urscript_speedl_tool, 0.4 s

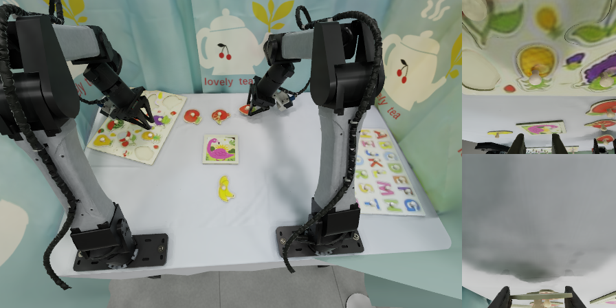R 80 553 540, -42 91 1, 4 3 -100, 45. L -226 508 427, 43 90 -10, 24 0 97, 23. Camera 580, 2 84 54, 100 -3 0

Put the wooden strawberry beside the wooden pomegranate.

speedl(in_tool([0.001, 0.001, 0.002, 0.00, 0.02, 0.00]), a=5) # right
rq_move(161) # right
speedl(in_tool([0.001, -0.001, 0.000, -0.01, 0.01, 0.00]), a=5) # left
rq_move(188) # left
